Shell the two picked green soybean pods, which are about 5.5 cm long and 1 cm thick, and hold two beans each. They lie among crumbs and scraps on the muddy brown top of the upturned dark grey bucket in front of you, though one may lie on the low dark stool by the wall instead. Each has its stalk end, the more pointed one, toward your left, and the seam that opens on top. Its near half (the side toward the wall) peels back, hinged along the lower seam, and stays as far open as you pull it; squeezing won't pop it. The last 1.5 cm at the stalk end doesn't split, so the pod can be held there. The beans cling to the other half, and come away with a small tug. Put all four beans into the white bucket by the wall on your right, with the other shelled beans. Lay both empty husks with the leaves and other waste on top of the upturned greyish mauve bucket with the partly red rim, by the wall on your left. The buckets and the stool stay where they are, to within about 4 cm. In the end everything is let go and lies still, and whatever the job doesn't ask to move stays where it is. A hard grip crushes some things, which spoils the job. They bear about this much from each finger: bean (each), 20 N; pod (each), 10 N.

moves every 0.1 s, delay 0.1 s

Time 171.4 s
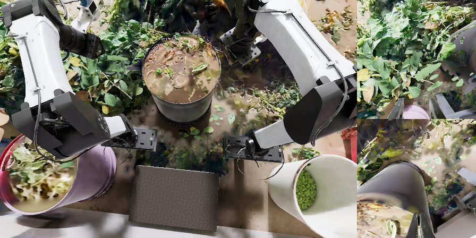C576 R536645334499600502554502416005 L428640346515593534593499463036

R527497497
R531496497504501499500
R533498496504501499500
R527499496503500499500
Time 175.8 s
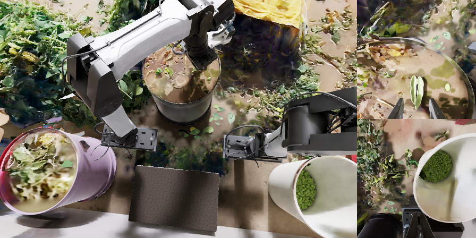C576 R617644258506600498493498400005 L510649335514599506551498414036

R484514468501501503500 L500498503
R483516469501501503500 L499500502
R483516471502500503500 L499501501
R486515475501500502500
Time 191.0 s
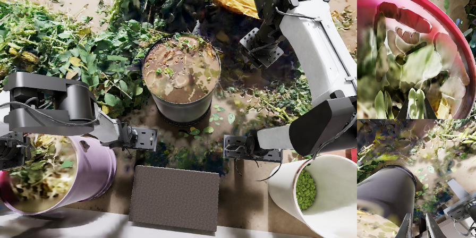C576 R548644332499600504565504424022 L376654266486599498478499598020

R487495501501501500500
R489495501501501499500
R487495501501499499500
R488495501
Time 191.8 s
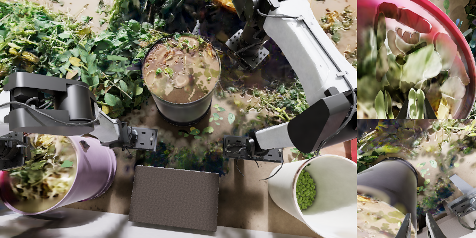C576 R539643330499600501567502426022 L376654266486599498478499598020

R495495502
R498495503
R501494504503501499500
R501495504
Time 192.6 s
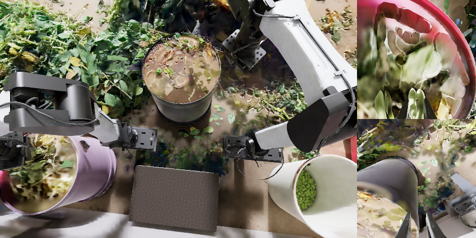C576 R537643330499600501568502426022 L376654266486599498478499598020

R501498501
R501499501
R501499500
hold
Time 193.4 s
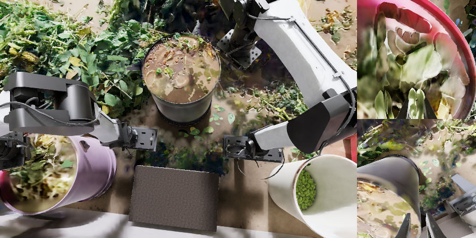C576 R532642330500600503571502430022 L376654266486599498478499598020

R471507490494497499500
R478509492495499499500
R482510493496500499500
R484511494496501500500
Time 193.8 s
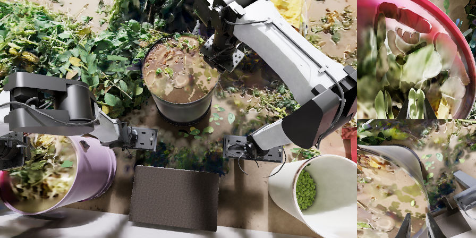C576 R522643327501600501576500435022 L376654266486599498478499598020

R488510496497501500500
R493512499497501500500
R496513499
R497516499497501500500
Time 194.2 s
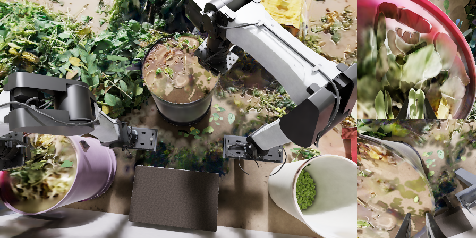C576 R519644326501600500576499435022 L376654266486599498478499598020

R498518498497501500500
R498519498497500500500
R498517498497500500500
R498513498
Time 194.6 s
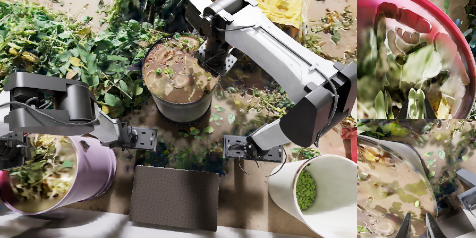C576 R519647326501600500575499434022 L376654266486599498478499598020

R498510498
R498509497497500500500
R499509496497500500500
R499508496497500500500
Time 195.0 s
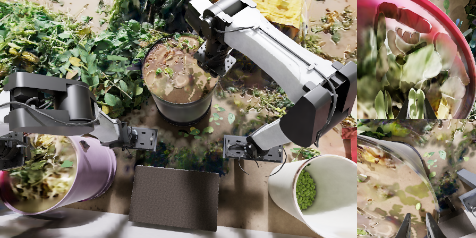C576 R519648326501600500575499434022 L376654266486599498478499598020

R499505498
R499503499
hold
hold
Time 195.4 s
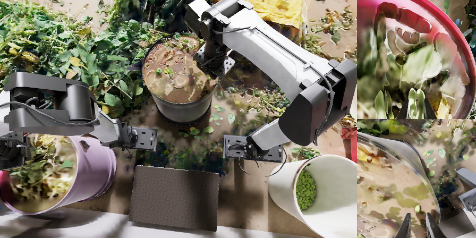C576 R518650326501600498575498434022 L376654266486599498478499598020

hold
hold
R499501500500507500500 L500500500500500500517
R498502500500513500500 L500500500500500500517
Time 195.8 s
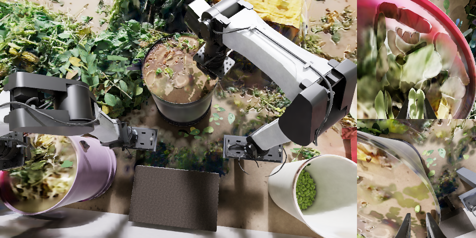C576 R518650325501600498575498434022 L376654266486599498478499598023

R498504500500512500500 L500488500500500500510
R498506500500509499500 L500476500
R498508500500505499500 L499466499
R499507501 L498464499
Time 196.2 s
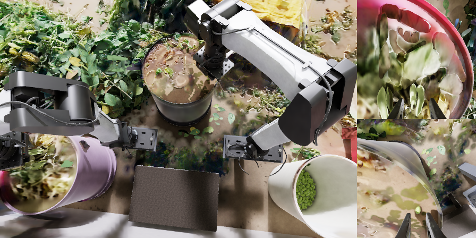C576 R518651325501600498568498427022 L375651266485599498478499598036

R499506501 L501474500
R500505502 L504487501
R500506502 L504495501
R500505501 L502498501
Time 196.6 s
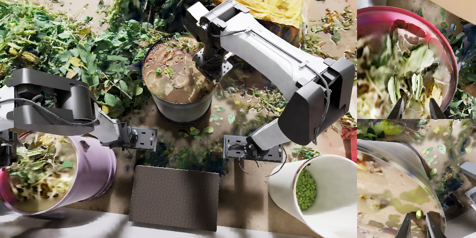C576 R518653325501600498567497426022 L375644266484599497478499598036

R500503501 L499497500
L498497500
L497497499
R500501501500500500484 L497497499
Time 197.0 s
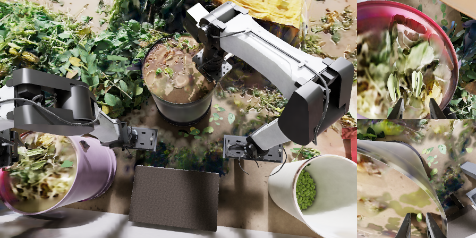C576 R518654325501600498567498425022 L376644266485599498478499598036

R501501500500500500484 L497499499
R501500500500500500492
L499502500
hold
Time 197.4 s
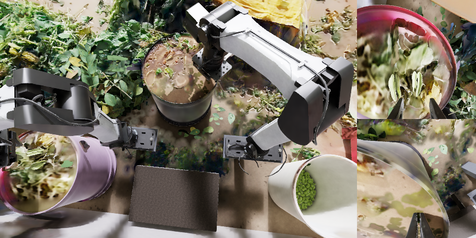C576 R517654326500600498567498425005 L375643266485599497478499598036

hold
R501495499
R501491500
R501488500
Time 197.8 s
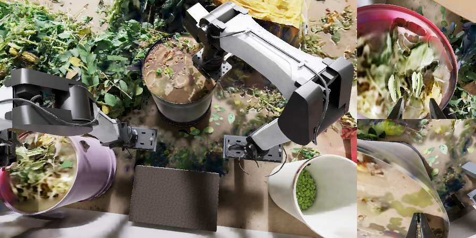C576 R517654326501600498567498425005 L375643266485599497478499598036

R500488501
R499486502
R499486502
R499485502
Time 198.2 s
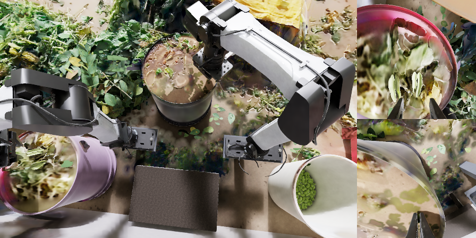C576 R518652325501600497567497425005 L375643266485599497478499598036

R499484503
R499486502
R499490502
R499493502
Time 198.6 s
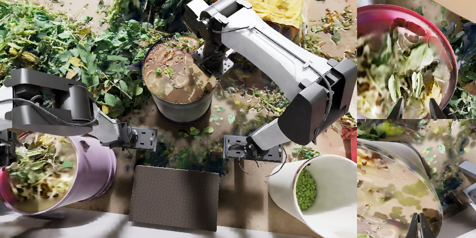C576 R518649325501600498567498425005 L375643266485599497478499598036

R499494502
R499494503
R498494503
R498495503
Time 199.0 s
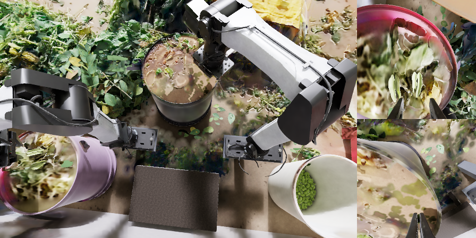C576 R518648325501600497567497425005 L375643266485599497478499598036

R499497502
hold
hold
hold
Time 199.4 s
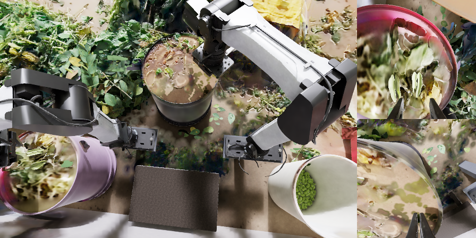C576 R517648326501600498567498425005 L375643266485599497478499598036

R514497505501502500500
R528495511502504501500
R528495510502503501500
R532492509503503501500
R535491506504502501500
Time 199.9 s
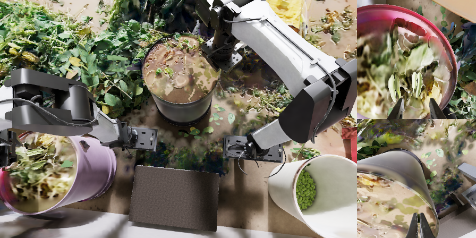C576 R524647330500600499562499421005 L375643266485599497478499598036

R527494503503500501500
R533495502503501500500
R535496501503501500500
R528497500
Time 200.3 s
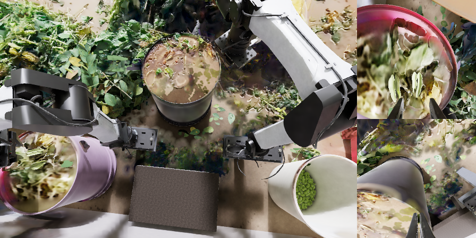C576 R534645332499600501559502419005 L375643266485599497478499598036

R532496499504501500500
R534497498505501499500
R527498498504501499500
R531497499505502499500
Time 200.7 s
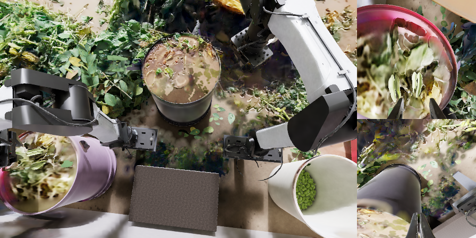C576 R544644332499600503554503416005 L375643266485599497478499598036

R533497500505501499500
R541498498506503498500
R542497497507503498500
R540498496506502498500
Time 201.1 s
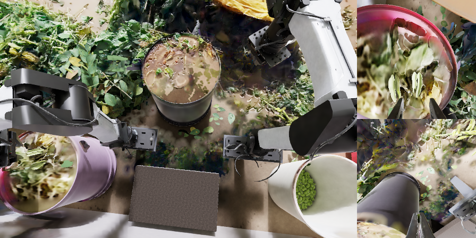C576 R556643332500600506549505413005 L375643266485599497478499598036

R540498496505501498500
R540499494504501498500
R539500492503501497500
R538500490503501497500
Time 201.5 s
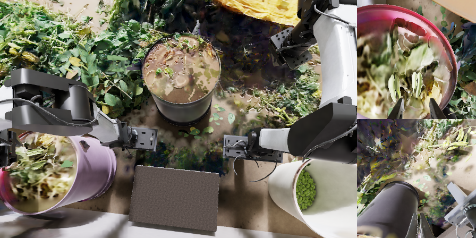C576 R570642330502600508543507410005 L375643266485599497478499598036

R537500489502501497500
R538500487502502497500
R537500485502502497500
R536500483502502497500
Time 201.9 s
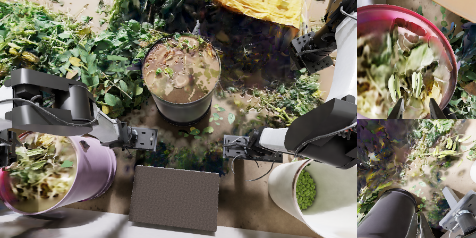C576 R582642326503600508536506407005 L375643266485599497478499598036

R535500481502501497500
R534500479501501497500
R532500477501501497500
R530500475501501497500
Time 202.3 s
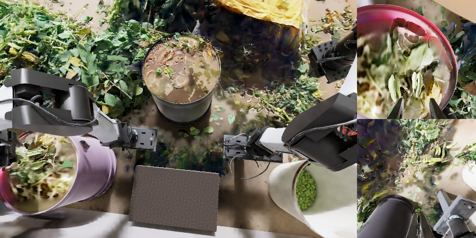C576 R594642319505600507530505405005 L375643266485599497478499598036

R529500474501502497500
R528500472501502496500
R526500471500502496500
R524500469500501496500
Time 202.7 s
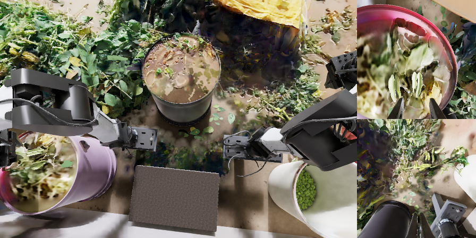C576 R604642310507600505523504403005 L375643266485599497478499598036

R523500468500501496500
R521500466500502496500
R520500465500502497500
R517500464499502497500
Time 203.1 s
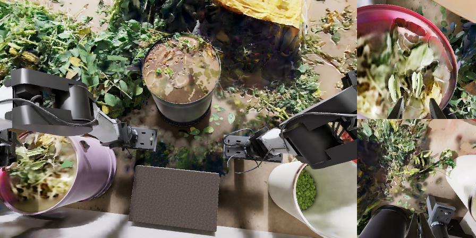C576 R612642299508600504516502401005 L375643266485599497478499598036

R516500463499501497500
R513500463499501497500
R512501462499501496500
R508501462499501497500
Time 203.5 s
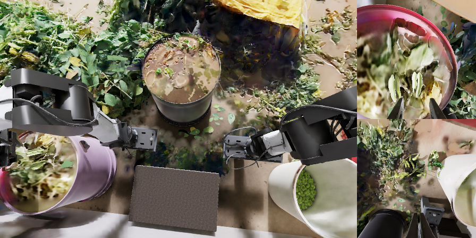C576 R617642286508600502509501400005 L375643266485599497478499598036

R506502462499501498500
R503502462499501499500
R501503462499502499500
R497505462499502500500
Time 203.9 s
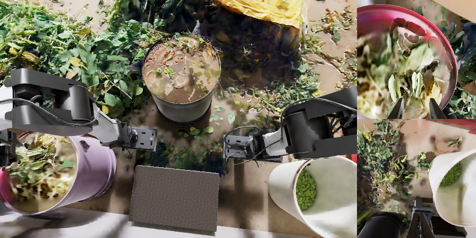C576 R619642272508600500502500400005 L375643266485599497478499598036

R495506462499502501500
R492508462499501502500
R491509462499501502500
R487512464500501503500
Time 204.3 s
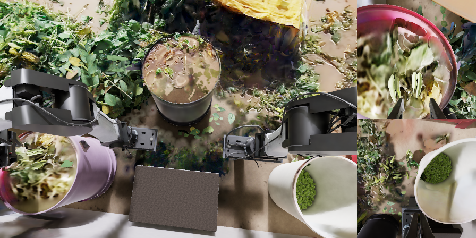C576 R618643259507600498495498400005 L375643266485599497478499598036

R486514465500501504500
R484515467501501504500
R483516468501501503500
R481518468501502503500
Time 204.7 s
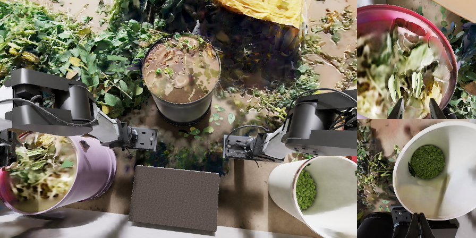C576 R613646246503600498489498401005 L375643266485599497478499598036

R481519468502502503500
R482524470502502502500
R483530471501501502500
R488526480501500501500
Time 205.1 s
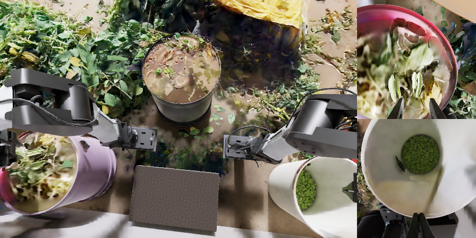C576 R606651236498600500482500402005 L375643266485599497478499598036

R495530486
R499535490499497498500
R500543494499497498500
R503545495499498498500
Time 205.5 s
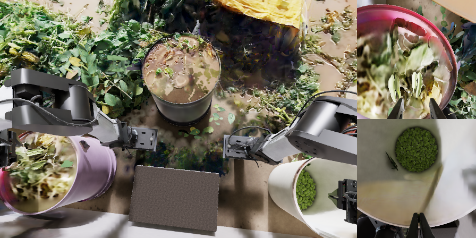C576 R602661232495600502481501402005 L375643266485599497478499598036

R506543495498498497500
R507542495498499496500
R507541495498499495500
R507541495498499496500
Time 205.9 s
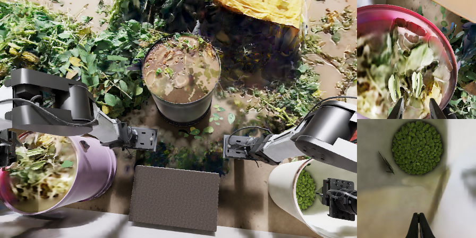C576 R601674232494600503482502402005 L375643266485599497478499598036

R507540495497499496500
R506540495497500496500
R506539496497500496500
R506538496498500496500
